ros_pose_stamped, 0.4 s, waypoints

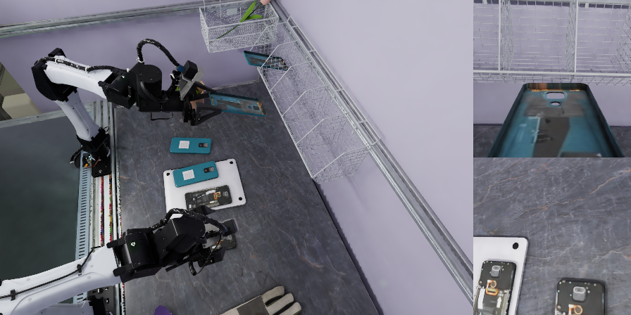R 373 -196 210, 68 34 -65, 10 -92 -38, 92. L 441 101 372, 97 -4 -22, -2 -100 6, 76. Camera 352 -465 929, 15 55 -82, 97 -26 0
right_pose: {position: {x: 0.3733, y: -0.1961, z: 0.2096}, orientation: {x: -0.908, y: 0.026, z: -0.366, w: 0.200}}
right_gripper: {position: 0.0923}
left_pose: {position: {x: 0.4407, y: 0.1014, z: 0.3720}, orientation: {x: 0.781, y: 0.009, z: 0.624, w: 0.030}}
left_gripper: {position: 0.0762}

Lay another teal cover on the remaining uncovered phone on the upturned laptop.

right_pose: {position: {x: 0.4389, y: -0.1010, z: 0.2278}, orientation: {x: -0.799, y: 0.277, z: -0.363, w: 0.391}}
right_gripper: {position: 0.0932}
left_pose: {position: {x: 0.4256, y: 0.1026, z: 0.3139}, orientation: {x: 0.763, y: 0.231, z: 0.562, w: 0.222}}
left_gripper: {position: 0.0619}
